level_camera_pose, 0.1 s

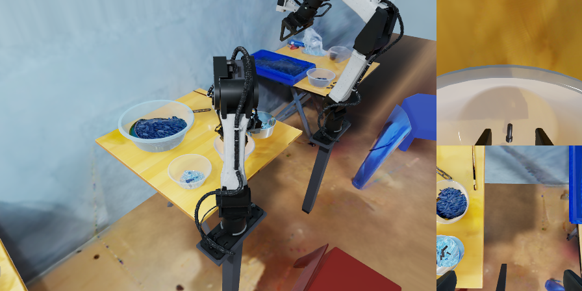R 278 348 1137, -37 87 33, 66 0 76, 94. L 66 649 783, 23 97 11, 47 -1 -88, 38. Camera 676, 0 62 78, 100 0 0
R570587534463587533566500576094 L517662446523597511547499412038

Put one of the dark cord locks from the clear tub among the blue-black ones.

L516660445523597511547498412038
